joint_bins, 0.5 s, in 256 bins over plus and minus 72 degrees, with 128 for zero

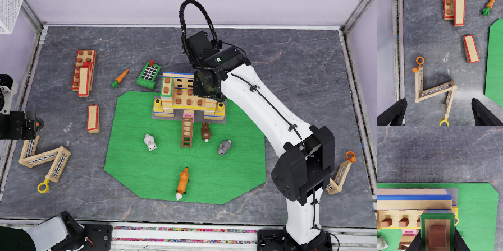R joints 35 118 112 -67 12 35, 401 -70 148, 34 -2 -94, -6 -100 0, 31. L joints 30 75 73 -66 12 28, 266 415 196, 41 0 -91, 0 -100 1, 84. Camera -1 -28 863, 38 3 -93, 3 -100 -2

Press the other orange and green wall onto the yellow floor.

128 131 122 127 125 128 0 128 128 128 128 128 128 235
